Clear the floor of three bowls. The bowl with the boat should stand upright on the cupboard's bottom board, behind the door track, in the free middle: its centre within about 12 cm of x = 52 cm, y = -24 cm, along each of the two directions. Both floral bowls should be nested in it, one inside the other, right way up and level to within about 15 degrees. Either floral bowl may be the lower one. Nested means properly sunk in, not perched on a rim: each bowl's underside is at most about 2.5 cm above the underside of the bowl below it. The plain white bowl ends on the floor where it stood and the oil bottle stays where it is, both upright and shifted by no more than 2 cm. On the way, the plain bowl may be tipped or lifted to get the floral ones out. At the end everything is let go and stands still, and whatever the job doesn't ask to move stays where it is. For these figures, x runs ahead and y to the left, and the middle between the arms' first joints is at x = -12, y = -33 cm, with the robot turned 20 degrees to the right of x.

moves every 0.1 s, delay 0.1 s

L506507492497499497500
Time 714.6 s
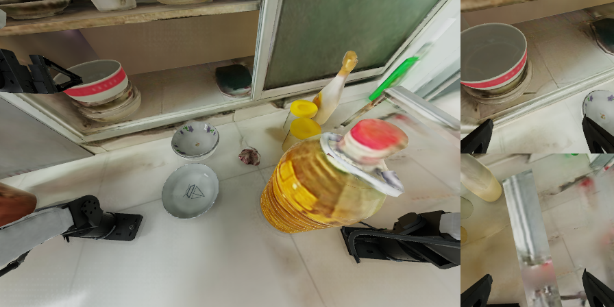C555 R649535315507588547600497491092 L397535331508555583600500490092

L512513484493497495500
L518519476490495492492
L519518473490493490492
L515516476491492490500
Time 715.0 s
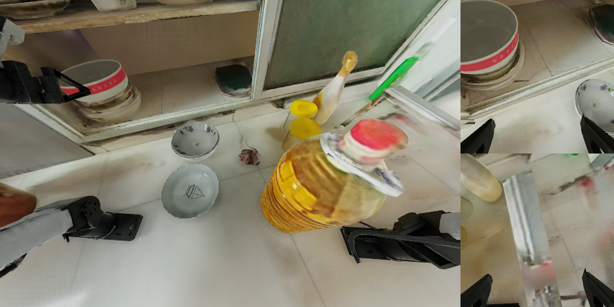C555 R649535315507588547600497491092 L402541325511563577599494491086

L515517476490490490495
L517521475489490490500
L515519477490490490500
L513518476490488490500
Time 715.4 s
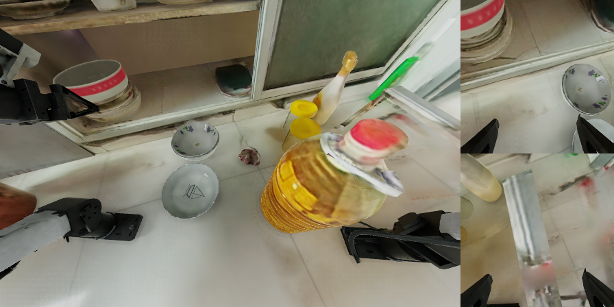C555 R649535315507588547600497491092 L410548314514571569599483497080

L514519475489488489500
L514518477490488490500
L514518477490487489491
L515519475489486489491
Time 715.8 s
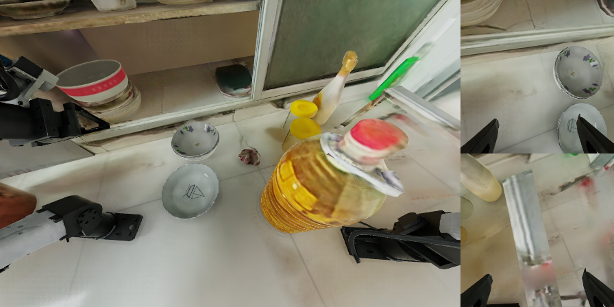C555 R649535315507588547600497491092 L415554306518578560597476503078

L513518477490486490500
L513517478490485489495
L514519477489485489495
L514517478490485489500
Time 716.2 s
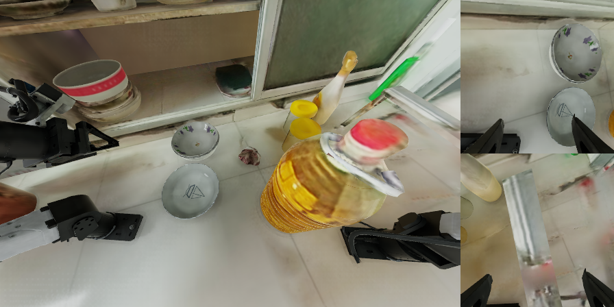C555 R649535315507588547600497491092 L421562297522584550594469512068

L515518477489485489495
L516519476489484488495
L515518478489485489500
L515518477489484489495
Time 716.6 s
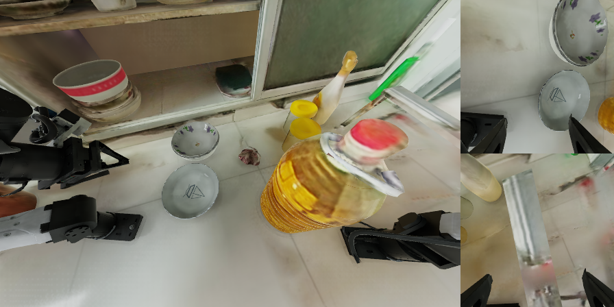C555 R649535315507588547600497491092 L428569288527588540590462521063

L516518478489485489495
L516517479489485489500
L511510488492487491500
L510508490493489493495
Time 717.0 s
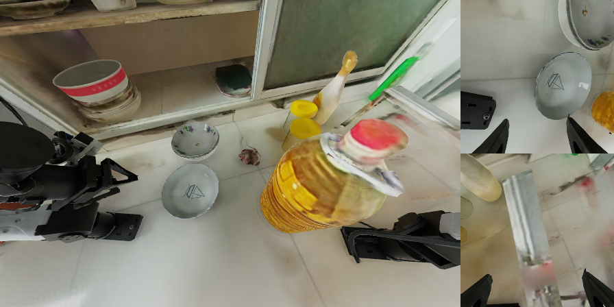C555 R649535315507588547600497491092 L433575279531590532585459534058

L510507490494492493495
L510508488494494494500
L509507490495495495500
L508505491496495495500
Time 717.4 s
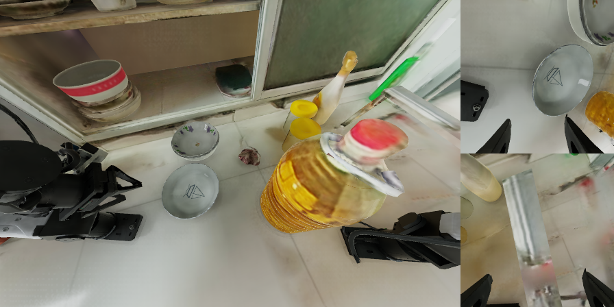C555 R649535315507588547600497491092 L436578276535590528580456542054

L507505492496496496500
L506504494497496497500
L506504494497497497500
L507504494497498497500
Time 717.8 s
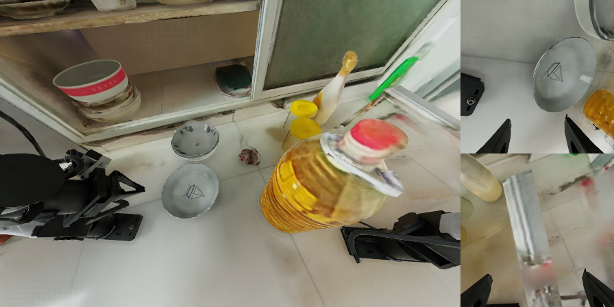C555 R649535315507588547600497491092 L437580273536590526578456545054

L505504495497498497500
L504502497498498498500
L503500497
L503499497
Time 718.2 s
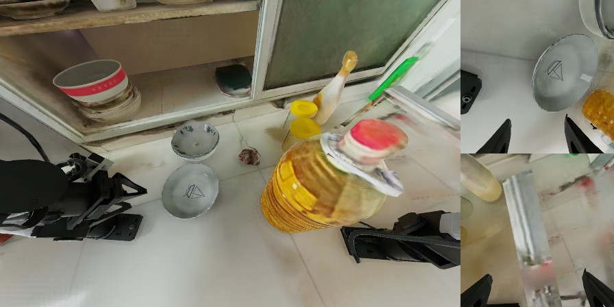C555 R649535315507588547600497491092 L438581273537589525576455547054

L503499498
L502499499
L502500499
hold
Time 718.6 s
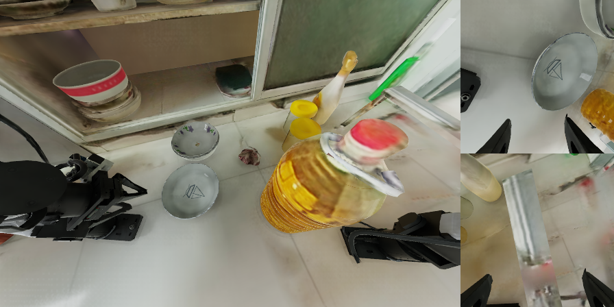C555 R649535315507588547600497491092 L439581272538589525575455548054

hold
hold
hold
L501511499
L503521499
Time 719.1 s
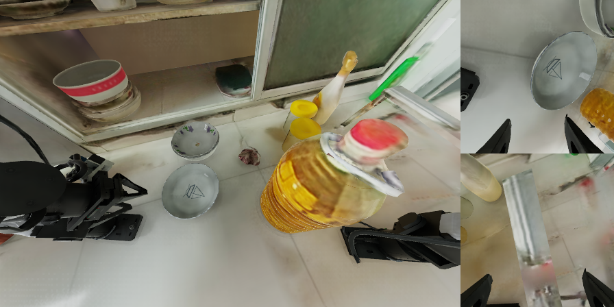C555 R649535315507588547600497491092 L439581272539589524575454548054

L502529499500501501500
L501530499500502501500
L506531504
L513532509500500501500
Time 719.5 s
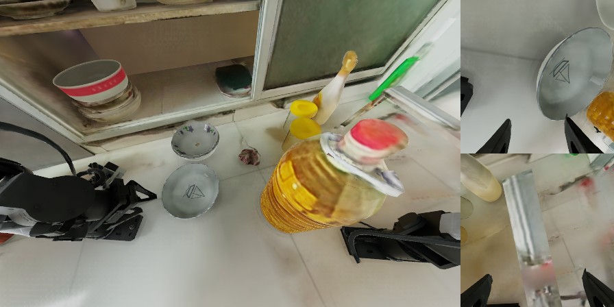C555 R649535315507588547600497491092 L442592272540588524575453547054

L509525509
L504527508500501505500
L505525508500502503500
L503521506500502503489
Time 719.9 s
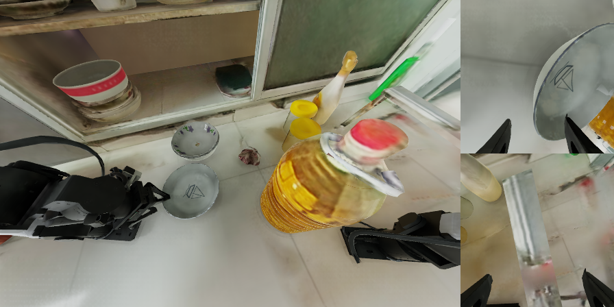C555 R649535315507588547600497491092 L446599274541588524574453548054

L499516503500502504489
L499507502500502502479
L499504502500501502483
L498502502500500502492
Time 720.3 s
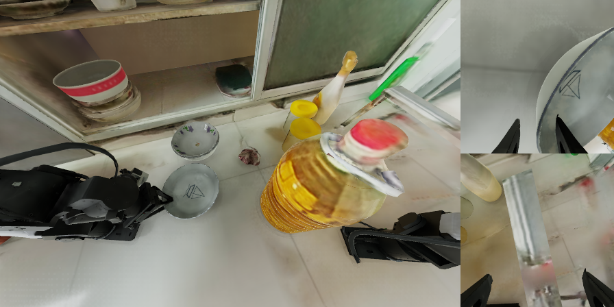C555 R649535315507588547600497491092 L447604275539589524575454547031

L498502502
L499501502
L499501502
L499501502500500501473
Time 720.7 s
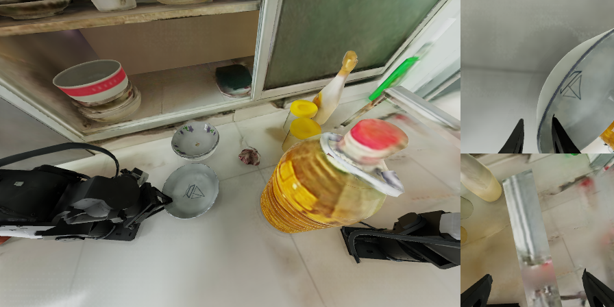C555 R649535315507588547600497491092 L447604275539589524575455548027

L500500501501501500473
L500500500500501500492
L498501500
L498501499
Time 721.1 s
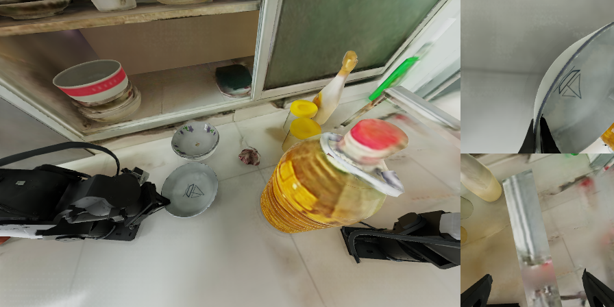C555 R649535315507588547600497491092 L447604276539589524576454547003

L498501499
L498494499
L498488499
L501464500
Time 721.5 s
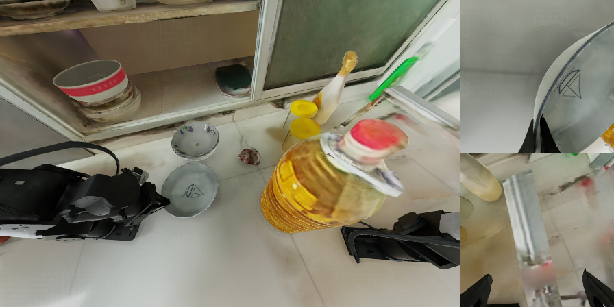C555 R649535315507588547600497491092 L446604275537590524577456547003

L505441501
L512446503501499494497
L523457506504499488497
L519472506504499489497
